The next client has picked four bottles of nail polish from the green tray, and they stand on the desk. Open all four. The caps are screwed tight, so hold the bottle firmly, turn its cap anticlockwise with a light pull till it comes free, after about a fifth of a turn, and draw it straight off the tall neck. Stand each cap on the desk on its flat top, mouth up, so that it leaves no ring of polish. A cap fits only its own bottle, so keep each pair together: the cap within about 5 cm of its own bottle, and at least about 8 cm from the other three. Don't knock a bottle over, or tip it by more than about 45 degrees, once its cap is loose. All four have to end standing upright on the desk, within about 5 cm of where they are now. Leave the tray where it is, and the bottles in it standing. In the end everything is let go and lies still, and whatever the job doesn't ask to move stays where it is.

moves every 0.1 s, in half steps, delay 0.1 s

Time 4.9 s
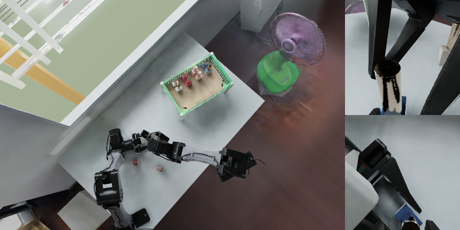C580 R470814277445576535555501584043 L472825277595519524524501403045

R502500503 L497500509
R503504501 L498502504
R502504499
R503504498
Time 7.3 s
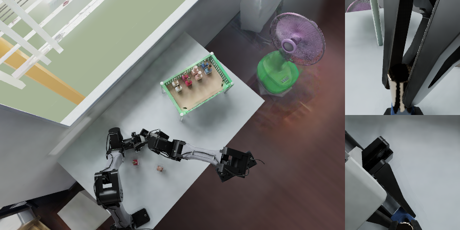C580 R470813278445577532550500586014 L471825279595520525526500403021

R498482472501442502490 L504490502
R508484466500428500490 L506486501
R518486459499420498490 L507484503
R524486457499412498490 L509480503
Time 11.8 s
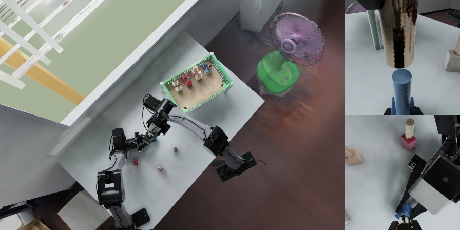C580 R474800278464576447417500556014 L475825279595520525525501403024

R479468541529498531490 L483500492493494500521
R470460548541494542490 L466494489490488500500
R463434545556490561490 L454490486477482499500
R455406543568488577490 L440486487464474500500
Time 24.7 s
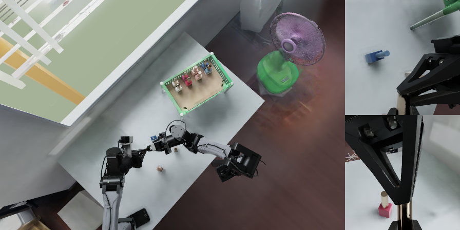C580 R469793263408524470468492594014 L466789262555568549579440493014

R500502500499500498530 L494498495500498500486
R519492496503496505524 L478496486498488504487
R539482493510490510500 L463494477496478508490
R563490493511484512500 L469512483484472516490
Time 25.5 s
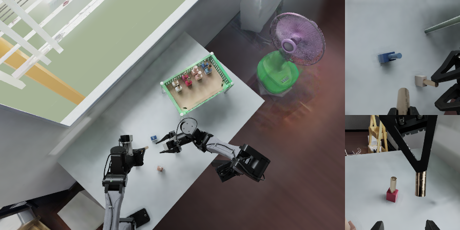C580 R485795265409523466463488592043 L465791264541578548587451506014

R637552498493484505500 L513620515456468584490
R613554495491492504500 L503622505464472578490
R591562495484498501500 L492618498473476570490
R555550489486498500500 L475596495481482547490
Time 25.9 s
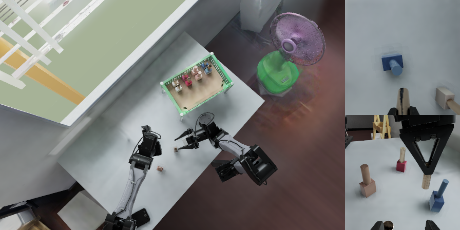C580 R505805269409523466464492593043 L477809270511594532597483515014

R531532488487496499500 L473572499487486531490
R511518488491492501500 L479540495490494514490
R507512488491492501500 L492520491492502506490
R506512491490494500500 L492510491493502505490
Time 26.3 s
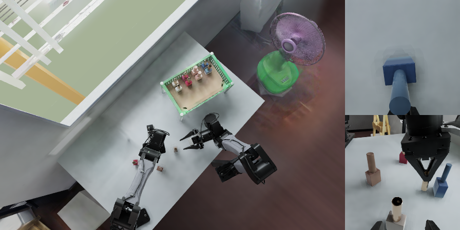C580 R510809268408522467464493593043 L476820270499597525598497518014

R504510492490496500500 L492512491493502505490
R504510492490496500500 L489514491493500505490
R504510492489496498500 L489518488492500506490
R504508495492496498500 L488516489493500505490
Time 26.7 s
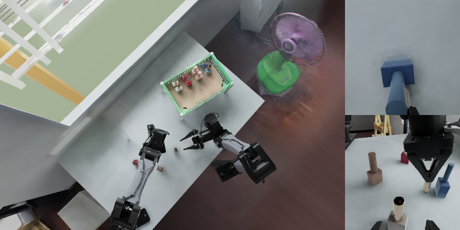C580 R510809268409521465464495593043 L477820270499597525598497517014

R502504496 L488514489493498505490
L488510489493498505490
L488510489495498506490
L488510489495498506490
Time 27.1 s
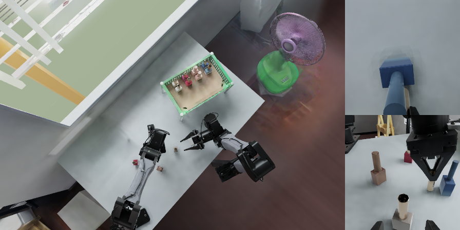C580 R511810267409521463462498593043 L477821270499597525599497517014

L486510490495498506490
R498498504 L488510489493498505490
R498498504 L490508490495498503490
R498498504 L492506488
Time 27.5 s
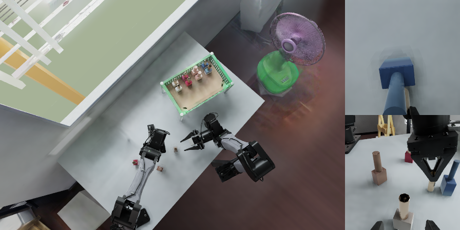C580 R511810267409521463462498592043 L477822270499597524599497517014

L494504492
L494504492
L494502492
L493504493
L493504493
L495502493
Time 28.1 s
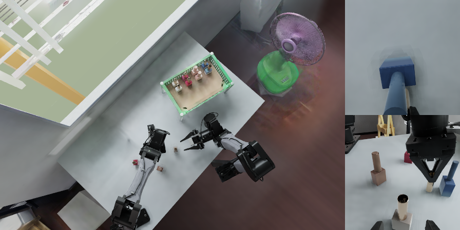C580 R511810267409521463462498592043 L477822270499597524599497517014

L495502493
L497502495
L498502497
hold
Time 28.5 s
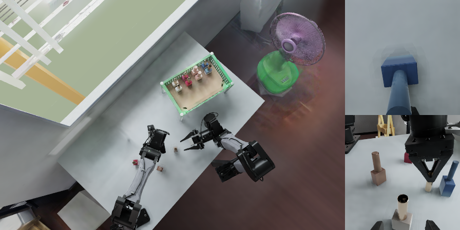C580 R511810267409521463462498592043 L476822269498597523599498517014

hold
L499500498500500500529
L499500498500500500529
L499500498500500500522
L501496502
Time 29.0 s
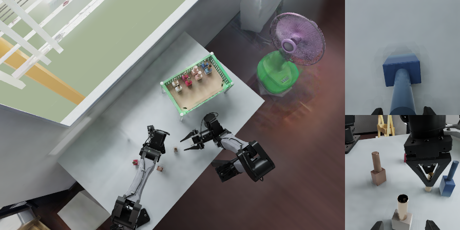C580 R511810267409521463462498592043 L476823269497598522599499517042

L501494504
L501494504
L504474509511504498500
L505456514519506499500
L511430524534514501500
L517406532549522500500
L555394535567540495500
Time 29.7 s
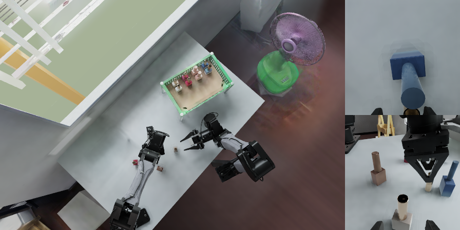C580 R511810267409521463462498592043 L475819268496596526599500515042

L592390532583556489500
L615402516587566482500
L623408510588572476500
L614426500582566478500
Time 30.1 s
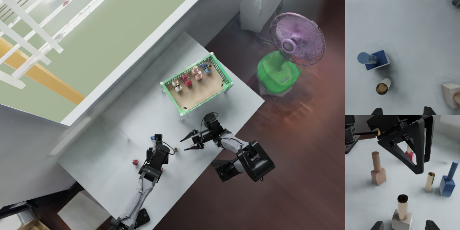C580 R511810267409521463462498592043 L484811264509585552599496489042

L609438486574562481500
L586458477553548485500
L566470476535536488500
L547460497527522486500
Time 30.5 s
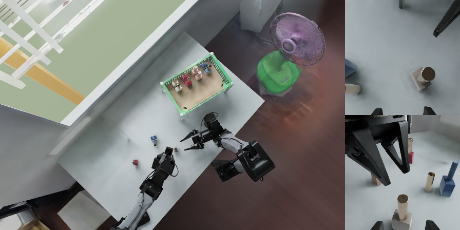C580 R511810267409521463462498592043 L494813256527572564592501461042

L537456508523514484500
L533450516520510484500
L533450516519510485500
L532452515519510485500
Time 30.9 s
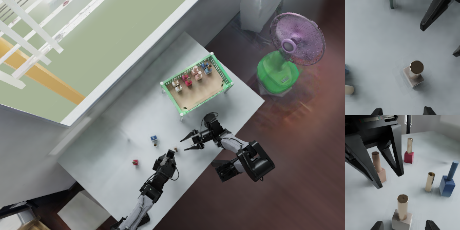C580 R511810267409521463462498592043 L495813255528571565591501459042

L532454515517510486500
L529458514515508487500
L521470510512506489500
L514480510507502493500
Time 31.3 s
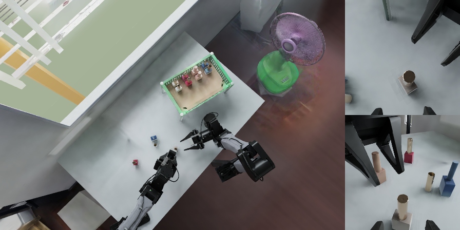C580 R511810267409521463462498592043 L497810256533567567590500456042

L507488507504502495500
L504496502
hold
hold
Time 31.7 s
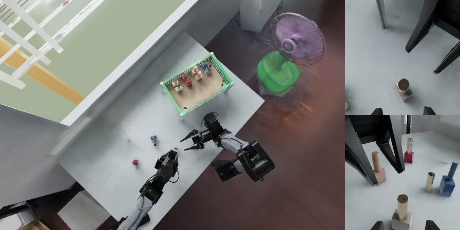C580 R511810267409521463462498592043 L499808257536564568589499455042

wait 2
L504508509497498502500
L508516519495498503500
L515526529493496505500
L518538534490496507500
L515542533490496507500
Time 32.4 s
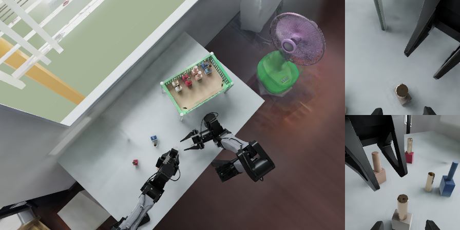C580 R511810267409521463462498592043 L500809259535565567589499455042

L514538534492496506500
L508530529493496505500
L506526523493496505500
L503518515
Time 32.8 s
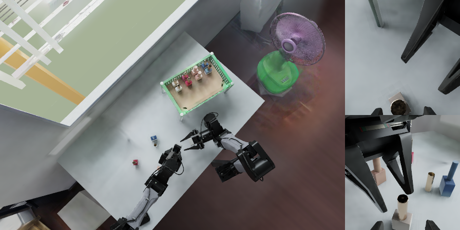C580 R511810267409521463462498592043 L503814262534568565589500454042

L501514512
L498514508
L497516509
L496516508
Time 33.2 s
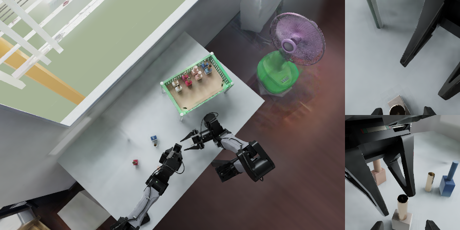C580 R511810267409521463462498592043 L504814263534568565589499454042

L496516505
L494510502
L494506502
L494504502
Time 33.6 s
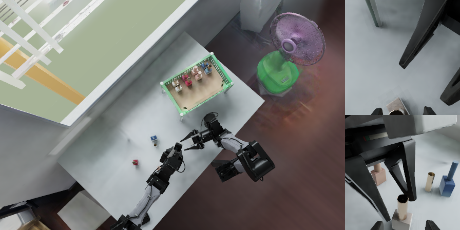C580 R511810267409521463462498592043 L504815263533569564589500454042

L493506500
L494506499
L494506499
L496504498
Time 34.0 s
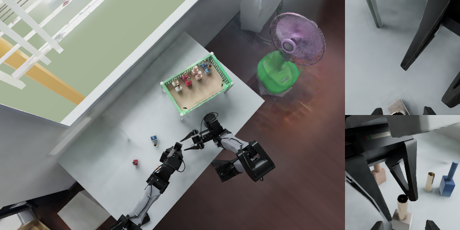C580 R511810267409521463462498592043 L504815264533569564589500455042

L498504497
hold
hold
hold
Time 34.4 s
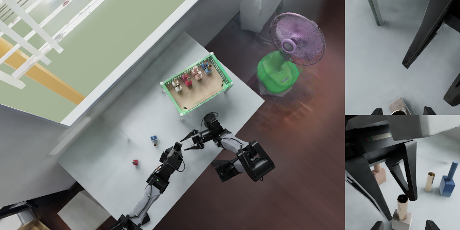C580 R511810267409521463462498592043 L503816264532570564589499455042

R500500500500500500512 L499500498500500500460
R500500500500500500512 L500500500500500500460
R500500500500500500507 L500500500500500500481
L500500500502500499487
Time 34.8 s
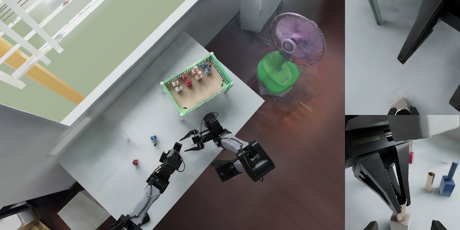C580 R511810267409521463462498592055 L503816263532570564590499455014

L500500500502500499487
L500500500502500499487
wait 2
L504494485498516504490
L508488470495532506490
L510474462492556513490
L510460454487578516490
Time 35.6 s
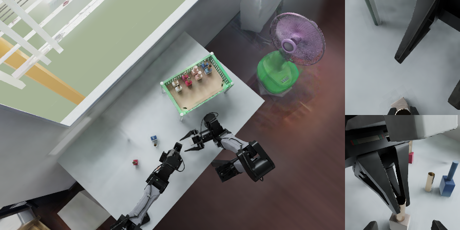C580 R511810267409521463462498592055 L504816262536572560586500448014

L512446453487600513490
L515432455492616506490
L519444453494624495490
L520470445492626488490
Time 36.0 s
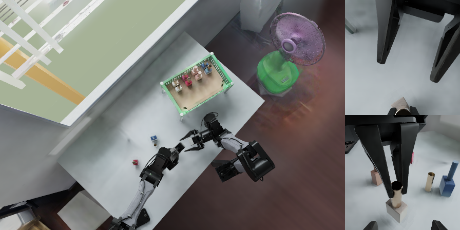C580 R511810267409521463462498592055 L503808262551576540561501421014

L519492446491618484490
L514490447491610480490
L513472459496586476490
L515458473502566474490
